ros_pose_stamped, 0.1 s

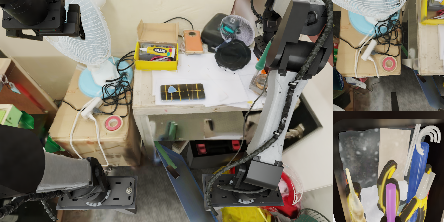R 486 -409 57, 10 -44 -89, 12 -89 45, 9. L 279 241 293, 45 1 -89, 0 -100 -1, 93. Camera -86 8 550, 53 0 -85, -1 -100 -1
right_pose: {position: {x: 0.4857, y: -0.4086, z: 0.0566}, orientation: {x: 0.971, y: 0.070, z: 0.037, w: 0.227}}
right_gripper: {position: 0.0087}
left_pose: {position: {x: 0.2788, y: 0.2407, z: 0.2934}, orientation: {x: -0.973, y: 0.001, z: -0.232, w: 0.003}}
left_gripper: {position: 0.0932}

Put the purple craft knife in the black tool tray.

right_pose: {position: {x: 0.4903, y: -0.4126, z: 0.0614}, orientation: {x: 0.968, y: 0.073, z: 0.044, w: 0.235}}
right_gripper: {position: 0.0177}
left_pose: {position: {x: 0.2788, y: 0.2407, z: 0.2935}, orientation: {x: -0.973, y: 0.001, z: -0.233, w: 0.003}}
